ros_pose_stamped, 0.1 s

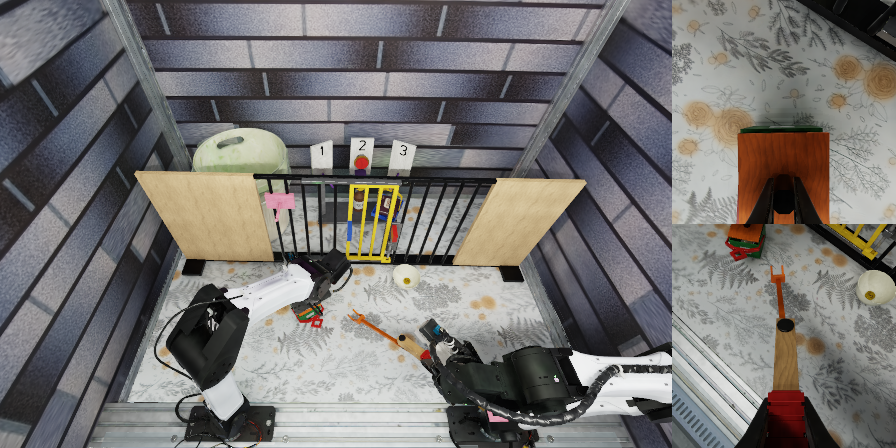R 87 -133 189, 50 39 -77, 66 -75 5, 23. L 290 149 69, 35 23 -91, 52 -85 -2, 14. Camera -128 70 886, 64 -1 -77, 0 -100 1
right_pose: {position: {x: 0.0871, y: -0.1328, z: 0.1893}, orientation: {x: -0.877, y: -0.339, z: -0.324, w: 0.099}}
right_gripper: {position: 0.0230}
left_pose: {position: {x: 0.2897, y: 0.1491, z: 0.0686}, orientation: {x: -0.941, y: -0.263, z: -0.202, w: 0.064}}
left_gripper: {position: 0.0142}

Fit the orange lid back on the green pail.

right_pose: {position: {x: 0.0870, y: -0.1328, z: 0.1892}, orientation: {x: -0.877, y: -0.340, z: -0.324, w: 0.100}}
right_gripper: {position: 0.0000}
left_pose: {position: {x: 0.2874, y: 0.1482, z: 0.0687}, orientation: {x: -0.941, y: -0.266, z: -0.202, w: 0.062}}
left_gripper: {position: 0.0000}
